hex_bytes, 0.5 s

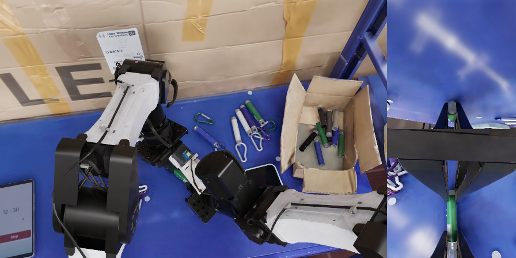R -4 733 267, -49 73 47, 68 -2 73, 13. L -46 732 306, 23 93 -28, 66 6 75, 11. Camera 748, 0 88 48, 100 0 0

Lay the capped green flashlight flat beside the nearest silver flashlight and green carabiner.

80F7FE7FA80B817806E41800800800800800800FFF
